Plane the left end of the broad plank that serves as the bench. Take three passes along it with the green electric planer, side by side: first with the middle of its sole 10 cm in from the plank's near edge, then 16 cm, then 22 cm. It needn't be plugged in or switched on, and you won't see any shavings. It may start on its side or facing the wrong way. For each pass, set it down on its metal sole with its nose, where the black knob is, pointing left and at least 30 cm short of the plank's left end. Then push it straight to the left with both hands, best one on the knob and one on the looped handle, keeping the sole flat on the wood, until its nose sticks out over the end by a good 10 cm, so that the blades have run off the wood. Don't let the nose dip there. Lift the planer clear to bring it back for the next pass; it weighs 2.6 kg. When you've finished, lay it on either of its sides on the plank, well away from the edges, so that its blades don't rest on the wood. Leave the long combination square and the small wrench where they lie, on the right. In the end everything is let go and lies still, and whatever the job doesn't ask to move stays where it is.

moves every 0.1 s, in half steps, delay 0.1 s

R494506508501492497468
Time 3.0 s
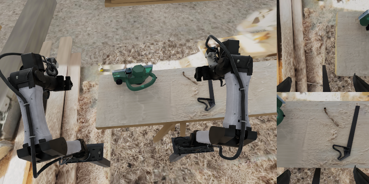C560 R579659365496588546600500509092 L403659354498588547600499508092

R489510518504484492468
R478518532507472487485
R471524540509460482500
R467530542509454481500
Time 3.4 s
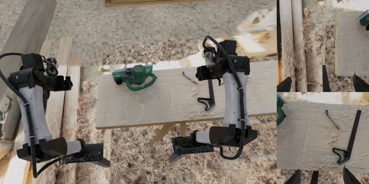C560 R576662369494587549598496518060 L403659354498588547600499508092

R464532540508452479500
R461532537509450476500
R459532536509450476500
R458532532509450476500
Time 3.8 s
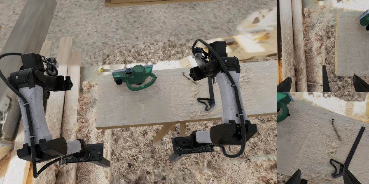C560 R570668376490585552590486540060 L403659354498588547600499508092

R456532533511450476500
R454534529511450476500
R454534527511450476500
R453536525513452475500
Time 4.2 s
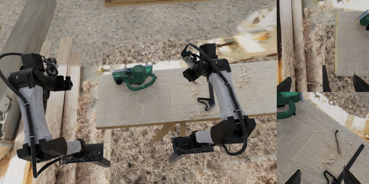C560 R563673381486583554576474559060 L403659354498588547600499508092

R451536524513452475500
R449536518513452475500
R449536518513452475500
R448536514515452474500
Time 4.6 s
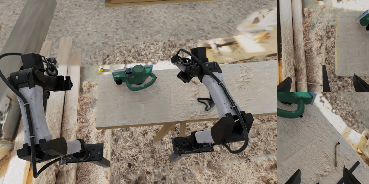C560 R555679385481580557557462573060 L403659354498588547600499508092

R447538512515452474500
R446538508515452474500
R446538508515452474500
R445538504517452474500
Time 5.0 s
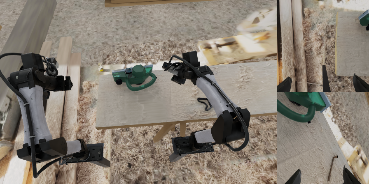C560 R546685387475577559534450580060 L403659354498588547600499508092

R444540503517454474500
R445540498520454475500
R447540498520454475500
R446540494519454473500
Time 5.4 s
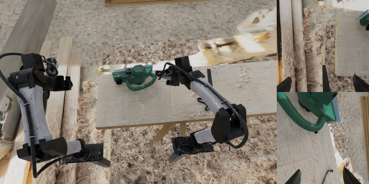C560 R537691388470574560510440579060 L403659354498588547600499508092

R443540492519454473500
R442542489520454475500
R446542487521456475500
R450540486520460477500
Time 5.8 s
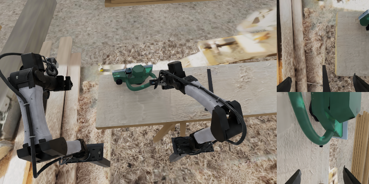C560 R528698387463571560486432572060 L403659354498588547600499508092

R457536488517464480500
R464532492515470481500
R473522494512478486500
R476518497509482489500
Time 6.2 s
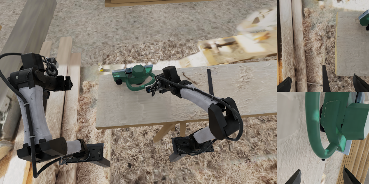C560 R522703385459569559469428563060 L403659354498588547600499508092

R479516500508486491500
R482516501506488494500
R481518500505490494500
R481516500505490494500
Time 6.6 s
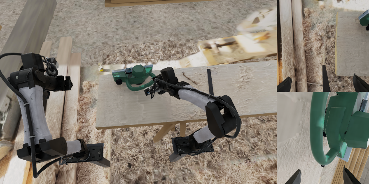C560 R520705386458569559465427559060 L403659354498588547600499508092

R481516500505490494500
R484514501505492494500
R487508500503494495500
R491504499503496497500
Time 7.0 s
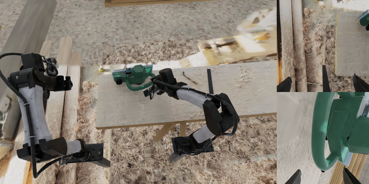C560 R518707386457569559462427557060 L403659354498588547600499508092

R494500500
R494500500
R493500498
R494500500
R494500500
R494500500
R493500498
R494500500
R494500500
R494498500
R494498500
R492498500
R494498500
R494498500
R494498500
R494498500
R494498500
R494500500
